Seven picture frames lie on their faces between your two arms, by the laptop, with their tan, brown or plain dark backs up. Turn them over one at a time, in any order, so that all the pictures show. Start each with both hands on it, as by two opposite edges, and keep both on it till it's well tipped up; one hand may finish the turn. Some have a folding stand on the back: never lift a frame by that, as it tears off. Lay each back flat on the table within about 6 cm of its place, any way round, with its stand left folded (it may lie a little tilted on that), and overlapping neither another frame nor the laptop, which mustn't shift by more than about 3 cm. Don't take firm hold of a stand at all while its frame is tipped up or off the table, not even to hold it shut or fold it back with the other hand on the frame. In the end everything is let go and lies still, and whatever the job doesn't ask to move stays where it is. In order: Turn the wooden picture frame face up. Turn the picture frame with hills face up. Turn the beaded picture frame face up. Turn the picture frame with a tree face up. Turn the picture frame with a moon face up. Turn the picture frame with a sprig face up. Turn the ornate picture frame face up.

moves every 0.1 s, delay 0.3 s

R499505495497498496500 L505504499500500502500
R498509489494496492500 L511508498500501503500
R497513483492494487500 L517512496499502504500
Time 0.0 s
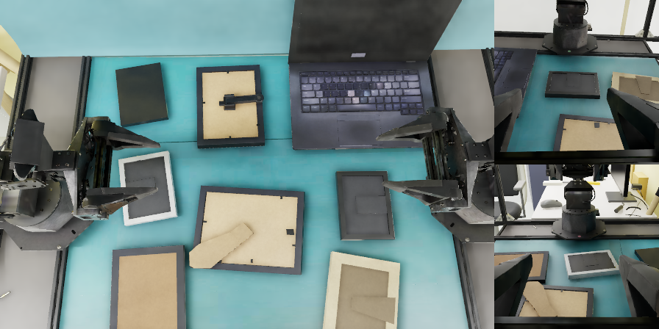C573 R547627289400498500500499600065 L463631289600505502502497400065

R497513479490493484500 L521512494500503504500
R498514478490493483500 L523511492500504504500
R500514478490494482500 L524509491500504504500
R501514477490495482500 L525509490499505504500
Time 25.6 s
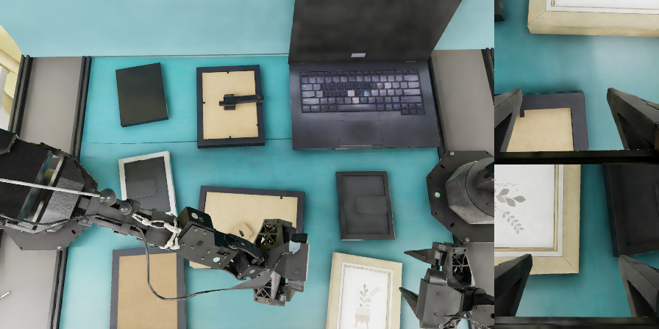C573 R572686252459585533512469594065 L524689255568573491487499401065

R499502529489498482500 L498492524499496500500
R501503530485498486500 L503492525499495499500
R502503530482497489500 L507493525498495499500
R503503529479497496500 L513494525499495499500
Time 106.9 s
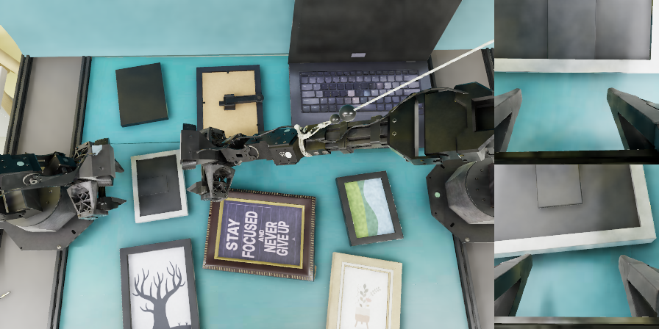C573 R463697303429571495494500600065 L429697297546588507517499402065

R500513500 L501509499500500502500
R500512500 L501507499
R500510500501499499500 L501506498500500502500
R499510500501499498500 L500506499
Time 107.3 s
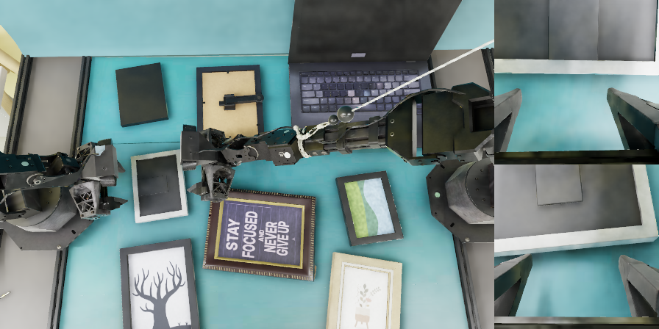C573 R463699303430571495494500600065 L429699298545589508518499402065

R499510500 L501506498
R500508499 L500504499500501501500
R500507500 L501503499
R498507499500500499500 L501503499500501502500
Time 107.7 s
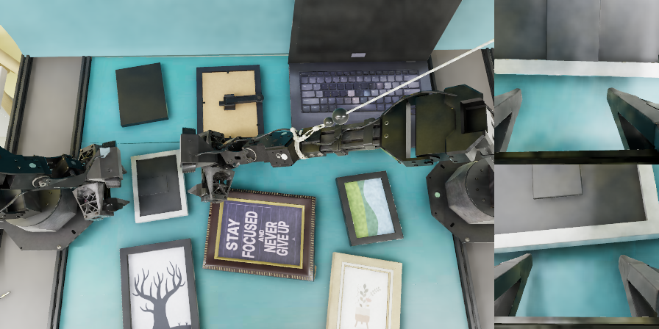C573 R463702303431572495493500600065 L430701297543590508519500402065

R500508500 L501502499
R501508499 L502500499
R502507500 L503499500
R503507500 L504498500
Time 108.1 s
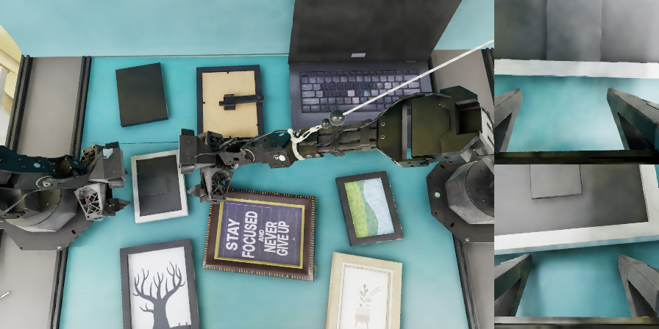C573 R462703303431572496493500600065 L429702297541591508519500402065

R503507499 L504498500
R503507499 L503498500
R503507499 L502499500
R503507499
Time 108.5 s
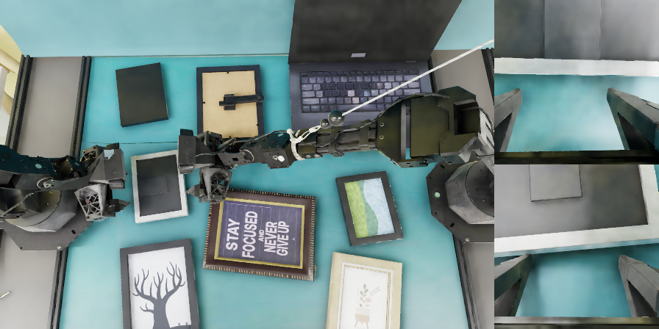C573 R462703303431572496493499600065 L429703297541591508518500402065

R503507500
R503506499
R503506499
R503507499
R503507499
R502504499
R501500499
R499501499
R497500498500500500500
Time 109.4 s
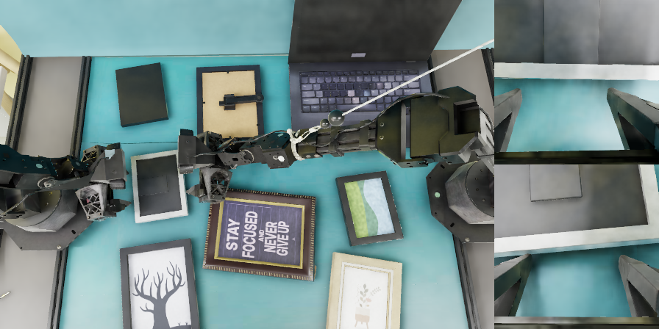C573 R462703303431572496493499600065 L430702297541591508518500402065

R496502498
R495501498
R495501499
R496502498499499500500
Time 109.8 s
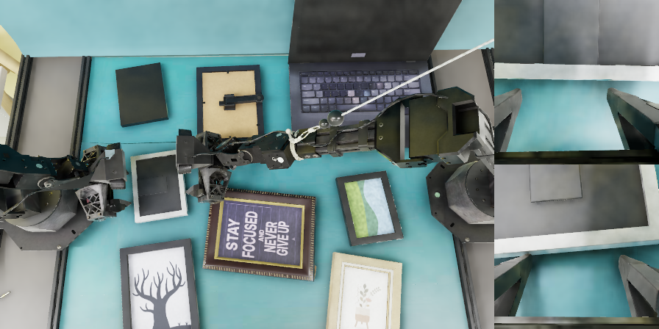C573 R461703303431573496493499600065 L430702297541591508518500402065

R495501497
R495502497
R494499496499501502500
R493498495 L502498502
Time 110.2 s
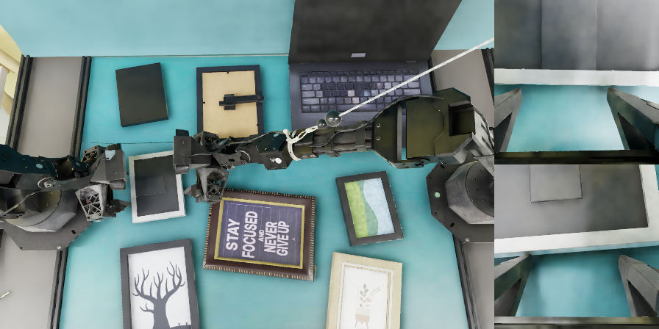C573 R460703303431573495492499600065 L430703297540591507517500401065

R495499495 L502498502
R495499495 L503498502
R495499494 L503498502
R496499496 L503498502
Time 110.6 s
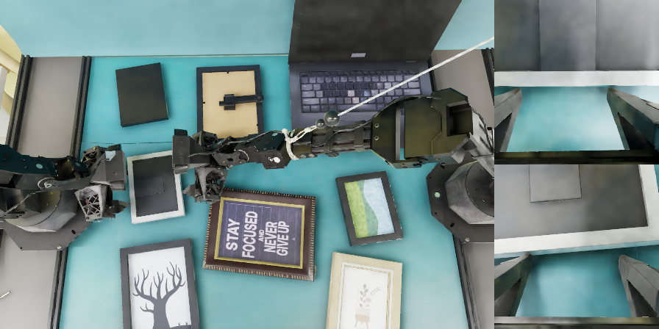C573 R459703303431572495492499600065 L429703297540592507517500401065

R496499494 L503498502
R496499495 L503498502
R496499495 L503498502
R496499495 L503498502
R496499495 L503498502
R496499495 L503498502
R496499495 L503498502
R496499495 L503498502
R496499495 L503498502501498498500
R494497495499501503500 L503498502
R491496495499501504500 L503498502
R491491495494501502500 L503498502
R492487494489501499500 L505497503500499497500
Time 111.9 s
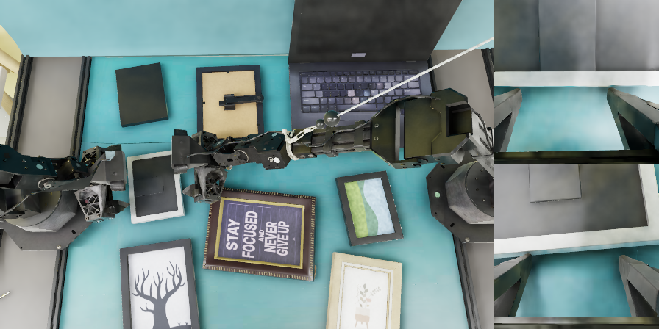C573 R459703303431572495492499600065 L429703296539592507517500401065

R492484493483501497500 L506496503500499497500
R490483492479501497500 L506496504500498497500
R488481493478500498500 L506496504501497497500
R488481493480498499500 L506496504501497497500
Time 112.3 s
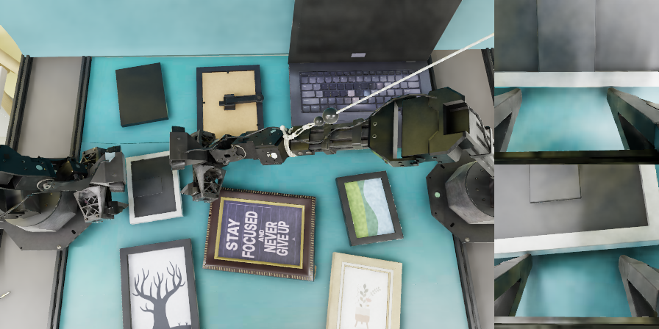C573 R459702303433573489492507599065 L429703296539592506516500401065

R489481493486492503500 L507496504501498497500
R490481494492487507500 L507495504501498496500
R493477495496487511500 L507495504501498496500
R496474496498490512500 L506496503501498497500
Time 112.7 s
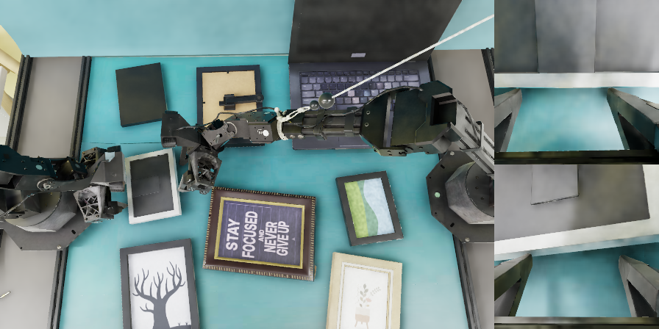C573 R458700303438573471490529595065 L428704296538592506516500401065

R497474497498493511500 L505497502
R498475496499495509500 L503498502
R498479494498493510500 L502498501
R496480496498491513500
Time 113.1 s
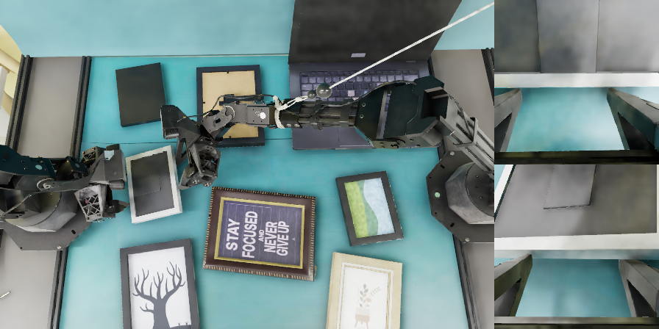C573 R457697303437566459475532591065 L429703297540591507519500402065

R494480499497494513500
R493484502497499511500 L497502499
R491486502498502509500 L496503499
R494490502499502506500 L496503498
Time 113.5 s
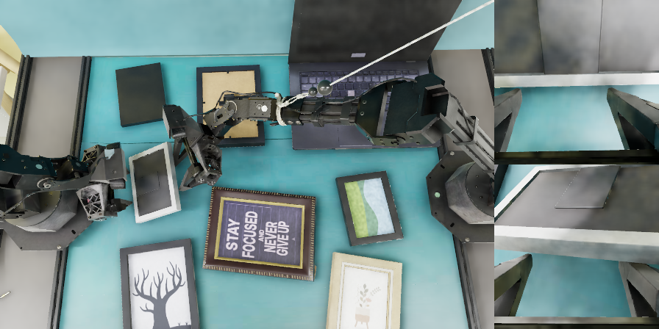C573 R457694301435559452463530588065 L431702297542590508518500402065

R498494502499502503500 L496503498
R499495501 L497502499
R500495501 L497502499
R500494501 L497502499
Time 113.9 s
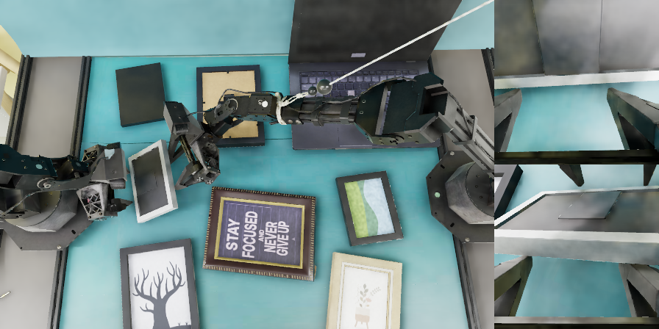C573 R455691301430552451461529587065 L431702297542590508518501402065

R500494501 L498502499
R500494501 L498502499
R500495501
R499494502
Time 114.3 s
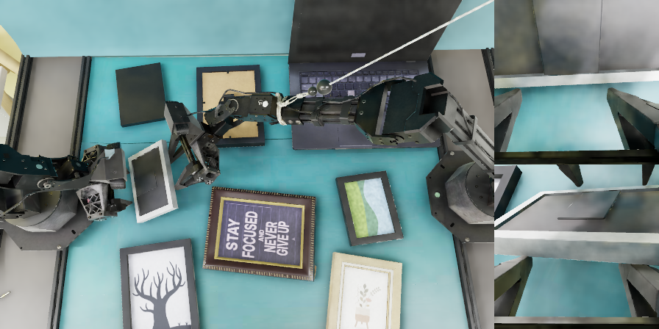C573 R455692301430552451461529587065 L431702297542590508518500402065

R499493502
R499493501
R499493501
R499494501
R499495501
R500497501
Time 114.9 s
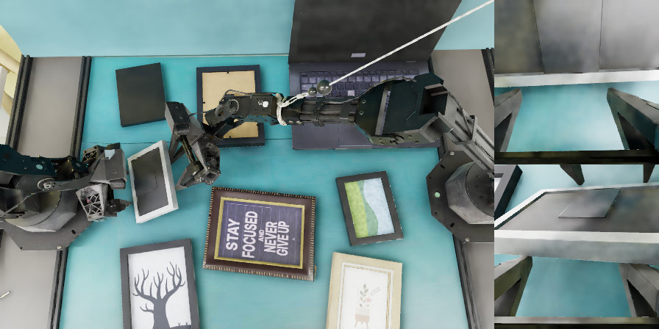C573 R455692301430551451461529587065 L430702297541591508519500402065

R500499501
hold
hold
hold
